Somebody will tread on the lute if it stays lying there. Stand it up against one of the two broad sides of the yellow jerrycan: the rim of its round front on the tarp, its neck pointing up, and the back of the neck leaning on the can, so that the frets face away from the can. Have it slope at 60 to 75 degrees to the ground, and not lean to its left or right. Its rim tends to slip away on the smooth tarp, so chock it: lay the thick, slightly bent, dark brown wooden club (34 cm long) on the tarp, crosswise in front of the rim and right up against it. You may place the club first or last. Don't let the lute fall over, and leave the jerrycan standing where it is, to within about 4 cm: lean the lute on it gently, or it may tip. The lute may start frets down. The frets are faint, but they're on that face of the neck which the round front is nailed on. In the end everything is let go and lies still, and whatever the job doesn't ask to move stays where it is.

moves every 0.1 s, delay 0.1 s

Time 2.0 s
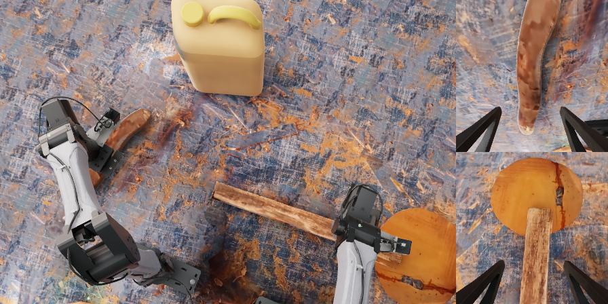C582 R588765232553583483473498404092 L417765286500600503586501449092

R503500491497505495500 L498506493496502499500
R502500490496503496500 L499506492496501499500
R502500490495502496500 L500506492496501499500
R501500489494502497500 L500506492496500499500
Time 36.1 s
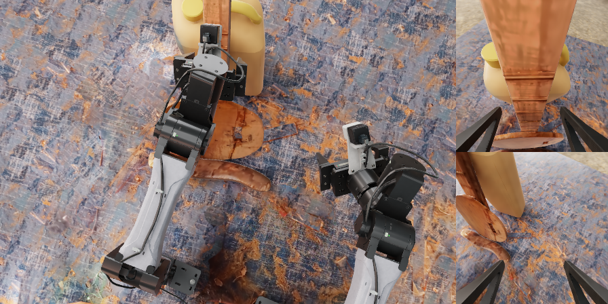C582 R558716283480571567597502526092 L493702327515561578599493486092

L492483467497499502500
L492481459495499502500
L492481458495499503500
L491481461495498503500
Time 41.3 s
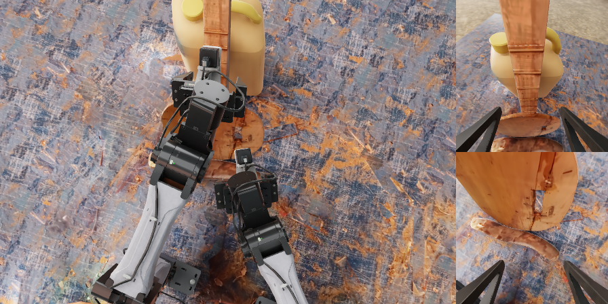C582 R505750270488584553599505514092 L493702317514561578599495486092

R460552482497516496500 L499509517506500499500
R467548483498515496500 L498509518506500499500
R473545487500514496500 L498511520506500499500
R486539494502512496500 L499516524504500499500
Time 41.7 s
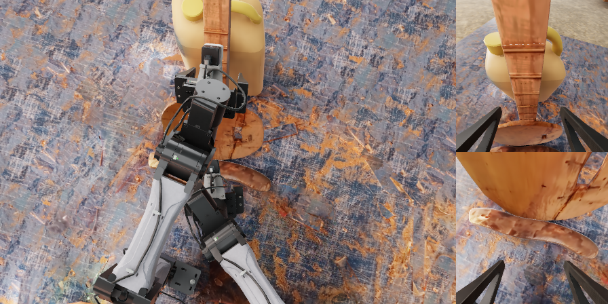C582 R488764264493587548600504506092 L494705321515557580599494486092

R495535498503510496500 L500518527503500500500
R504529502503508496500 L501517527
R507525504503506495500 L500514524
R508521502503504495500 L499509519503501499500
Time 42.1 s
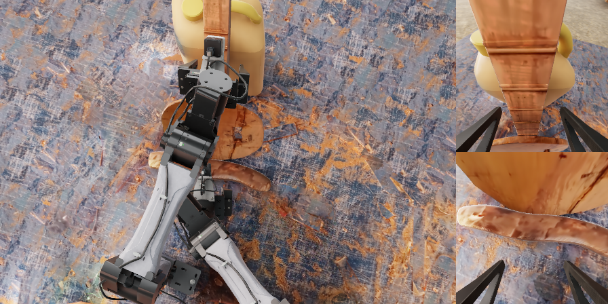C582 R484773265496587550600505499092 L495710327514557581599495487092

R509518500502503495500 L499505515503501499500
R510515497501502494500 L499502510503502499500
R510513496500502494500 L499501508503502499500
R511512494500502494500 L498501506
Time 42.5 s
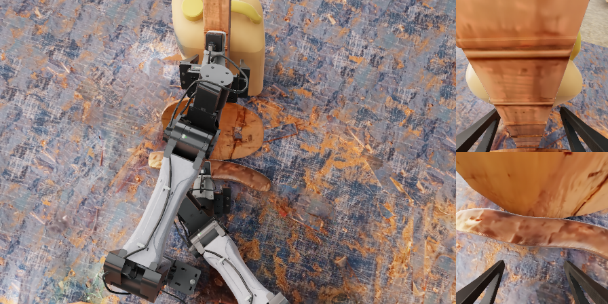C582 R483775267496585552600506498092 L495712330513556582599495487092

R511513494499502493500 L497502506
R512513493499502493500 L497503505501501500460
R512513493499502493500 L497503504501501500460
R510511493499502494500 L497504503500501500460
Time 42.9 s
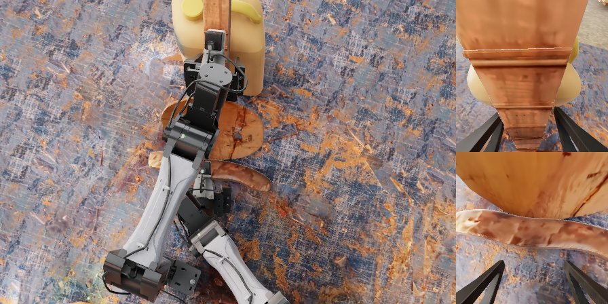C582 R484776267498585553600505497092 L495711331514555583599495487063

R506507495499501496500 L500504502500501500460
R502502497 L501504501500501500460
R501501498 L501504501500501500460
R501501498 L501503500499501500460
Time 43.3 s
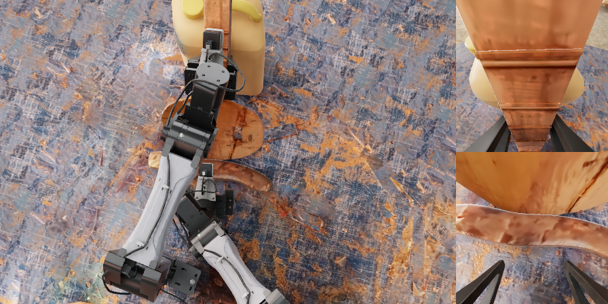C582 R486778266501585553600501496092 L494711332514554583599495486051

R501501498 L500503499
R501501498 L500502499
R501501498 L500502499
R501501498 L500502499
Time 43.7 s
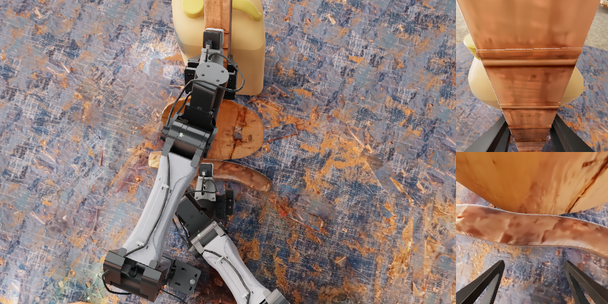C582 R486778266502585553600500496092 L494711332515554583599494486051

R500501498 L500502499
L500502499
L500502499
L500502499
L500502499
L500502499
L500502499
L500502499
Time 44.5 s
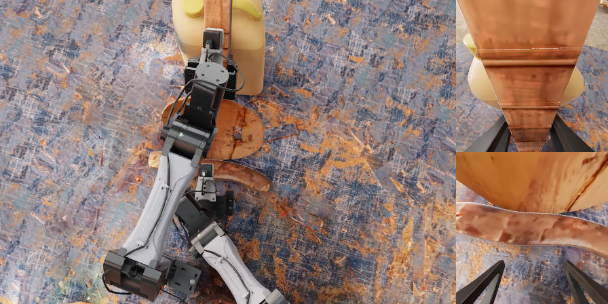C582 R486778265502585552600500496092 L494712332515554583599494486051

L500502498
L500501498
L499501498
R500501502 L499500497
R500502505 L499500496500500500490
R500504510500501501500 L498497494502500500490
R501505515 L498495492503500500490
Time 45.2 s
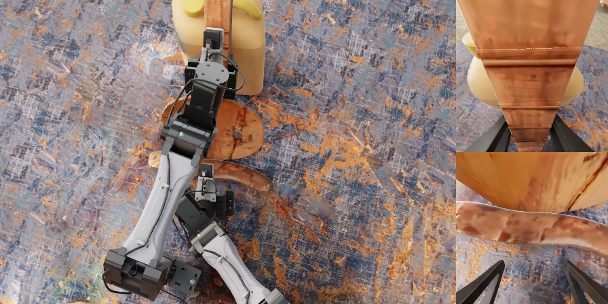C582 R486779265503586551600499496092 L494712332515554583599494486051

R499502519501502502500 L498494491504500500490
R498497525503502503500 L497492491505500499490
R496492527504501503500 L497491492505499499490
R496491525504500503500 L497490492505499500490
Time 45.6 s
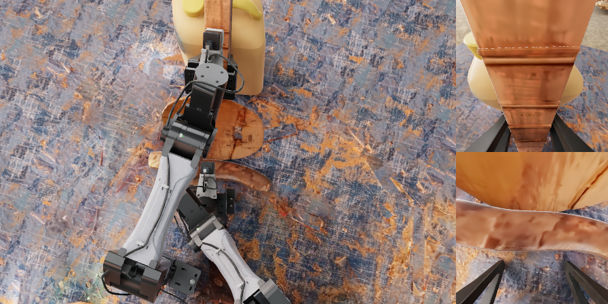C582 R487782267505587549600497494092 L494712332515552584599494485051

R496490523504500503500 L497490492504499500490
R496490524505500504500 L496490493504499500490
R496490524505500504500 L496490493504499500490
R496490524506500504500 L496490493504499500490
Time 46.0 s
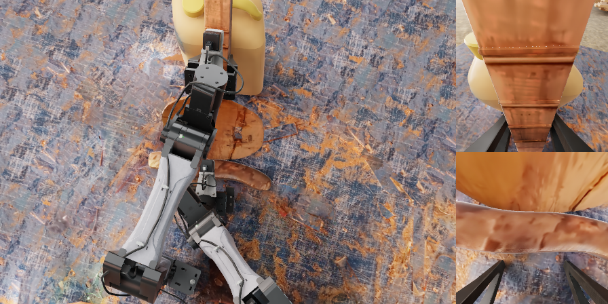C582 R487782267506588548600496494092 L494712332516552584599494485051

R496490524506500504500 L496490493504499500490
R496490524506500504500 L496490493503499500490
R496490524506500504500 L497492495
R496490524507500504500 L498493497
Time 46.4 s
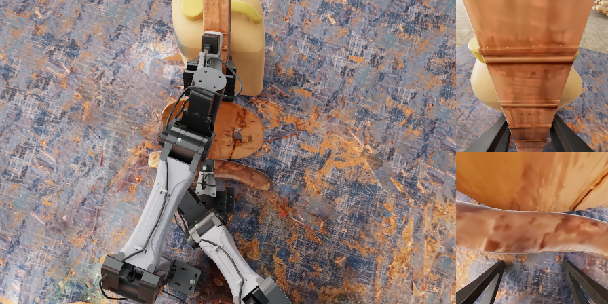C582 R487783267506588547600496494092 L494711331516550585599494485051

R496490523507500504500 L498493498
R496490523508500504500 L499494498
R496490523508500504500 L499494498
R496490523508500504500 L498494499
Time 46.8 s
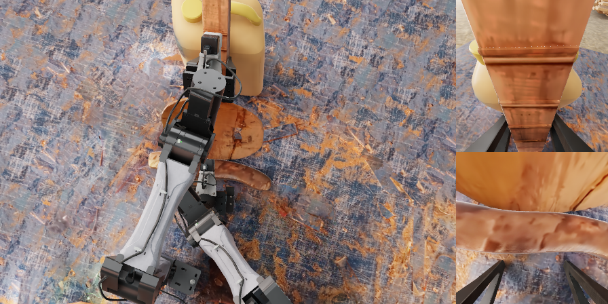C582 R487783267506589546600496494092 L494711331516550585599494485051

R496490524508500504500 L498495500
R496490523508500504500 L499496501
R496490523508500504500 L499496501
R496490523508500504500 L499496501
R496490523508500504500 L499496501
R496490523508500504500 L499496501
R496490523508500504500 L499496501
R496490523508500504500 L499496501
R496490523508500504500 L499496501
R496490523508500504500 L499496501
R496490523508500504500 L499496501
R500500500500500500500 L500500500500500500490
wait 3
L500501500500500500509
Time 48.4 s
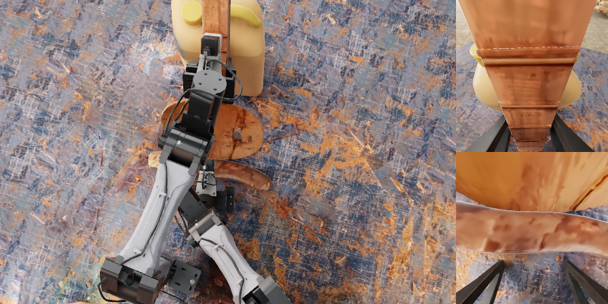C582 R487783267506589546600496494092 L494710330515550585599494486051

hold
L500502499
L501503499499500500500
L502504499
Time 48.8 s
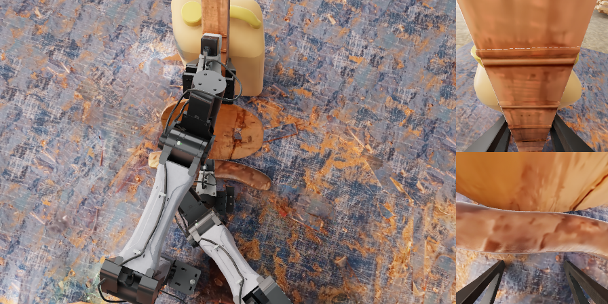C582 R487783267506589546600496494092 L493710330515550585599495486051

L502505500
L502505500499500500540
L502505499499500500540
L504506500498501499522
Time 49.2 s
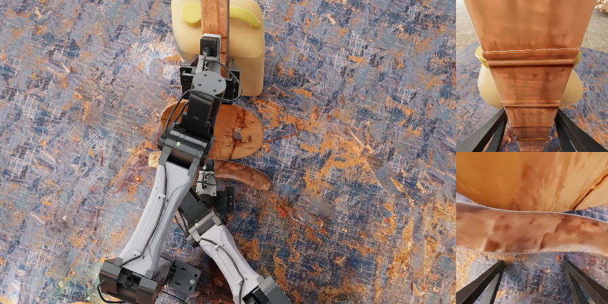C582 R487783267506589546600496494092 L492709329513550586599496487080

L507510501497502498500
L507511502497502498500
L507511502497502498500
L507511502497502498500
R501497500 L506508499497502499500
R502495499 L504506495497501499500
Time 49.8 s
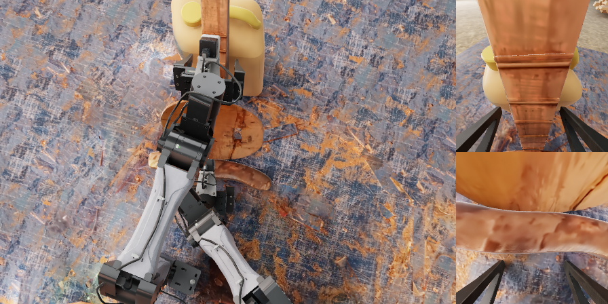C582 R487783267506589546600496494092 L492708329513549586599497487091

R504488497 L501499485
R506482495 L497491476
R509473492 L493481464
R512464490 L490471455
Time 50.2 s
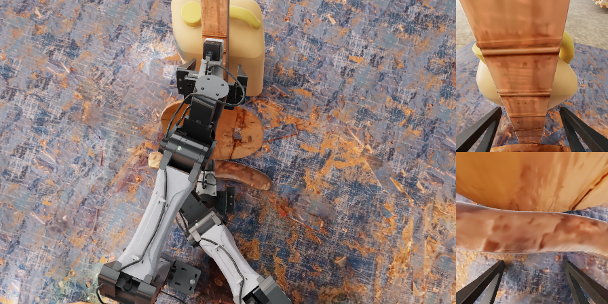C582 R488782267506589546600496494092 L494709325514552584599497485091

R511461488 L489470454
R511464486 L488477458
R510473486 L488489470499497501500
R508479488 L488496478498497501500
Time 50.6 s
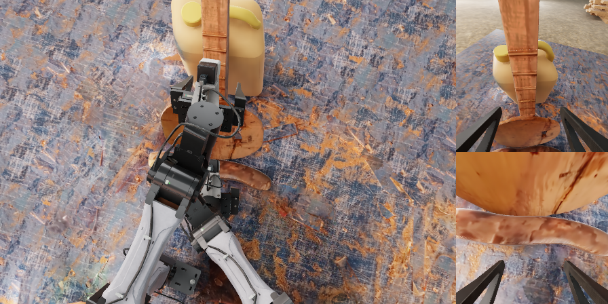C582 R490774266505588547600498493092 L493698313518549585598495482091

R506484490 L489500488498496501500
R504486492 L491502492498496501500
R502486494 L492501495499496501500
R502485495 L493499496500497500500
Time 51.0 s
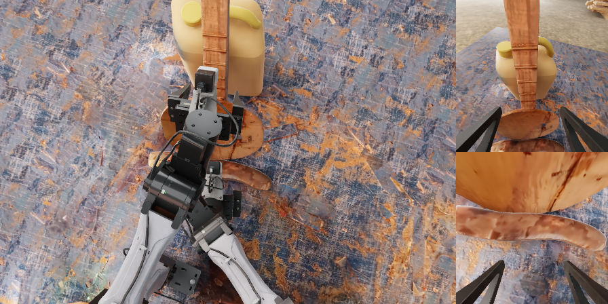C582 R491772264507589546600496493092 L492698309517552584598495483091

R501485496 L493498497501497500500
R500487497 L493497497501497500500
R500493498 L494497497
R499498499 L495497498
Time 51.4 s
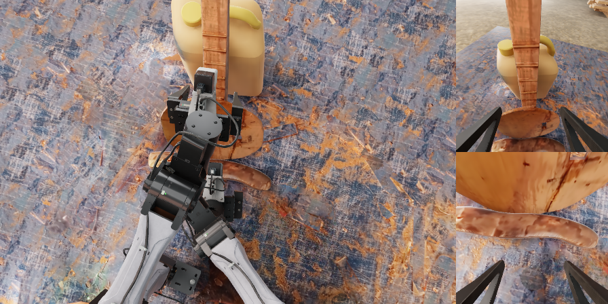C582 R492769263506588547600497493092 L491699309516552584599495484091

L497499499
hold
R498499501
hold
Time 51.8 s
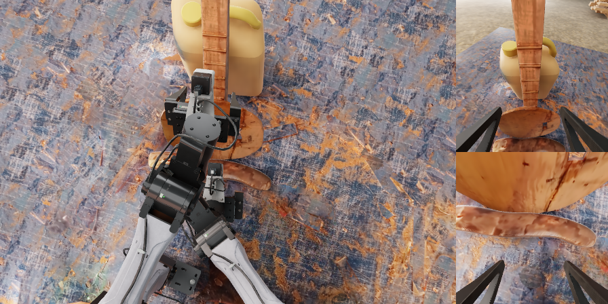C582 R492769263506589546600496494092 L490698308515551585599495486091

hold
hold
hold
hold
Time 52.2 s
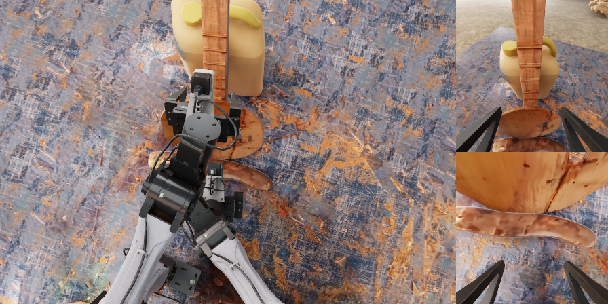C582 R492769263506588546600496494092 L490698308515551585599495486091

hold
hold
hold
hold
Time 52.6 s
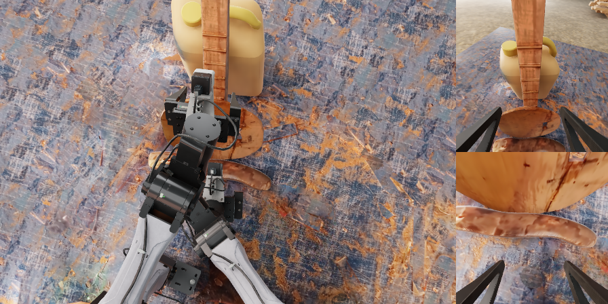C582 R492769263506589546600496494092 L490698308515551585599495486091

hold
hold
hold
hold
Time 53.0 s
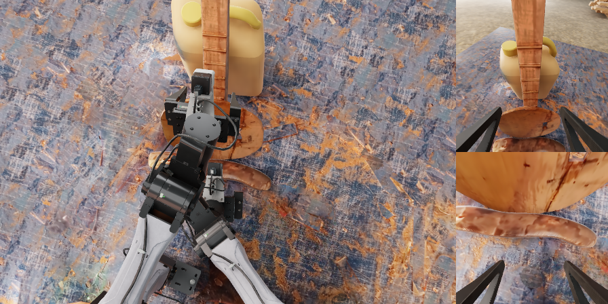C582 R492769263506589546600496494092 L490698308515551585599495486091

done
